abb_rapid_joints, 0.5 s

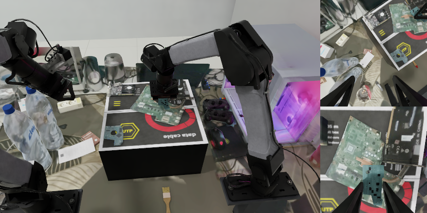R joints 37 118 87 -43 12 34, 376 -65 260, 33 0 -95, 2 -100 1, 44. L joints 1 74 63 -56 17 33, 292 274 386, 38 -26 -89, -57 -82 0, 86. Camera -266 8 820, 73 -7 -68, -9 -100 0
T_ROB_R: MoveAbsJ [37.2,117.7,86.6,-42.7,12.1,33.8], vmax, fine, tool0;
T_ROB_R: g_MoveTo 44.0;
T_ROB_L: MoveAbsJ [1.3,73.6,63.2,-56.1,16.6,32.8], vmax, fine, tool0;
T_ROB_L: g_MoveTo 85.9;

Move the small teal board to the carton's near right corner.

T_ROB_R: MoveAbsJ [36.7,99.7,61.1,-34.6,11.7,33.6], vmax, fine, tool0;
T_ROB_R: g_MoveTo 39.0;
T_ROB_L: g_MoveTo 86.4;
